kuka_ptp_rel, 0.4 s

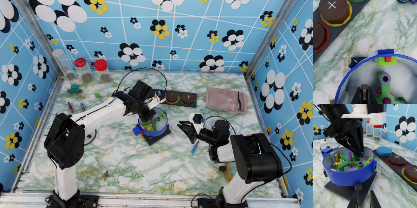R joints 5 98 21 66 -54 -10, 324 -140 111, 50 86 -13, 87 -50 0, 15. L joints -36 113 89 -36 9 18, 383 -5 103, 30 -42 -86, -83 -56 -1, 10. Camera -93 -31 884, 56 1 -83, 2 -100 1

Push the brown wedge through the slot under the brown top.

R: GRIP(14.4)
L: PTP_REL {A1 0.00, A2 0.06, A3 0.13, A4 -0.06, A5 -0.01, A6 0.00}
L: GRIP(0.0)
